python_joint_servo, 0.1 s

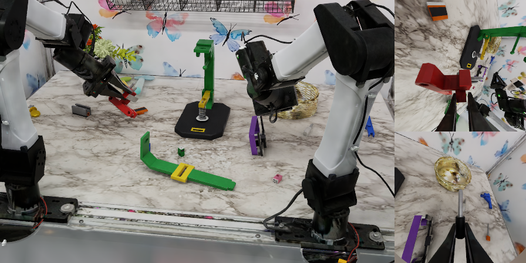R joints 31 83 41 -6 44 8, 347 -220 121, 78 -32 -54, -9 -91 40, 15. L joints -3 87 57 -32 41 -38, 333 181 129, 30 -66 -69, 28 -63 73, 16. Camera -722 -154 617, 87 12 -48, 14 -99 0
right.servo_j([0.545, 1.457, 0.714, -0.102, 0.769, 0.148])
right.gripper.move(0.015)
left.servo_j([-0.055, 1.526, 0.993, -0.564, 0.707, -0.656])
left.gripper.move(0.016)

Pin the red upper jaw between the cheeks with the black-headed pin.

right.servo_j([0.554, 1.459, 0.661, 0.183, 0.746, -0.215])
right.gripper.move(0.000)
left.servo_j([-0.105, 1.541, 0.967, -0.427, 0.749, -0.474])
left.gripper.move(0.000)
